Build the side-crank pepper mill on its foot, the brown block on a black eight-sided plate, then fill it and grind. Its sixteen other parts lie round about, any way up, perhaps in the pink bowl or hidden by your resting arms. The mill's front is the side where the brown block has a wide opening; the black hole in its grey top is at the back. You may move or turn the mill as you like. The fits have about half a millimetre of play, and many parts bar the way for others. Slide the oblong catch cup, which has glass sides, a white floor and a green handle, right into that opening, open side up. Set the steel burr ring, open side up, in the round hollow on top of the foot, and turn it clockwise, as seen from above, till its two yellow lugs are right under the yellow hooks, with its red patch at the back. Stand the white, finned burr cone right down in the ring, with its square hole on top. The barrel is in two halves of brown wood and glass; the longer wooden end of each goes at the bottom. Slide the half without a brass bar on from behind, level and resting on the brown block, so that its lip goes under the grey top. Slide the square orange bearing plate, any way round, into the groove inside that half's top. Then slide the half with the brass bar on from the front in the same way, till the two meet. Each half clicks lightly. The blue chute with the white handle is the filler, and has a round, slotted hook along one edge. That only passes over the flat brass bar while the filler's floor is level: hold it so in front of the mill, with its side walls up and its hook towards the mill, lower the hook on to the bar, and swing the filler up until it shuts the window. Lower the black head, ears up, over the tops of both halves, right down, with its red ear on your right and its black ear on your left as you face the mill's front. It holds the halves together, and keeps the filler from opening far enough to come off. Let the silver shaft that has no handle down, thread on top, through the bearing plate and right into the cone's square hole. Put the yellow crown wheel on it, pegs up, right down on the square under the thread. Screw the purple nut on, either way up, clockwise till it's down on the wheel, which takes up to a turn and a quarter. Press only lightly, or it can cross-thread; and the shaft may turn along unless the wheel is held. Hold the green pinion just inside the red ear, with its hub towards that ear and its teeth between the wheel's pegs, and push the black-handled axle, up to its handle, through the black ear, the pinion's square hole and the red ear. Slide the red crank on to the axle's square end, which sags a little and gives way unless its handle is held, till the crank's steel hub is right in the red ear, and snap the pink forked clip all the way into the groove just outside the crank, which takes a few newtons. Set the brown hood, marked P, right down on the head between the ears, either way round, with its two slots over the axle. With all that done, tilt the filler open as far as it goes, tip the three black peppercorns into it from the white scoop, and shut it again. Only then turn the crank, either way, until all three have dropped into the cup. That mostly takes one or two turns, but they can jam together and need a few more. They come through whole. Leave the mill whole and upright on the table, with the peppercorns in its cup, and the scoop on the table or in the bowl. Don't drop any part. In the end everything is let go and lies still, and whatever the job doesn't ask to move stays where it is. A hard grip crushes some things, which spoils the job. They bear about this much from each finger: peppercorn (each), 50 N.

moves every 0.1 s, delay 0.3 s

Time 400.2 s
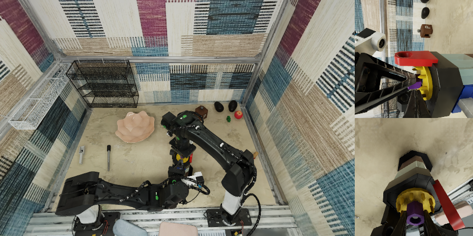C551 R502677342500600501567501425022 L502674336526518595500598481000

R498501499499515500500 L500506500
R498501499499508500500 L500506500
R498501499499505500500 L500506500
R498501499499504500500 L500506500
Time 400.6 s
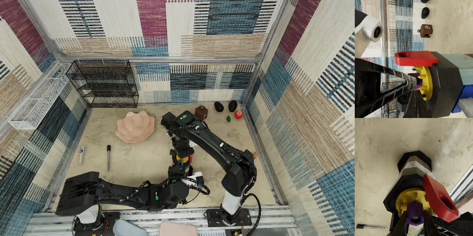C551 R502677342500600501536501407022 L502674336526518595500598481000

R498501499 L500506500
R498501499 L500506500
R498501499 L500506500
R498501499 L500506500
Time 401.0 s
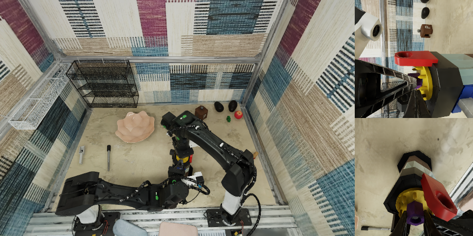C551 R502677342500600501533501406022 L502674336526518595500598481000

L500506500
L500506500
L500506500
L500506500
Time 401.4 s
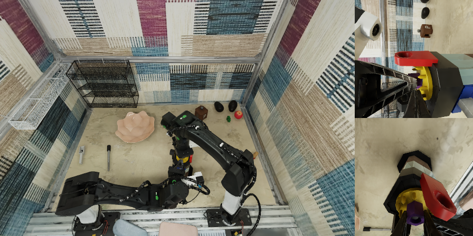C551 R502677342500600501531501405022 L502674336526518595500598481000

R500500501 L500506500
R501500502500501500500 L500506500
L500506500
L500506500
R501500501500501500514 L500506500
R501500502500501500512 L500506500
R501500502501501500507 L500506500
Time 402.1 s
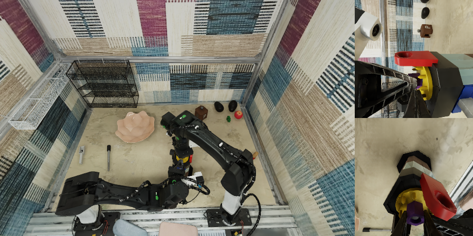C551 R502677342501600501531500405022 L502674336526518595500598481000

R503500499 L500506500
R503500499 L500506500
R503500499 L500506500
R502500498499491500500 L500506500
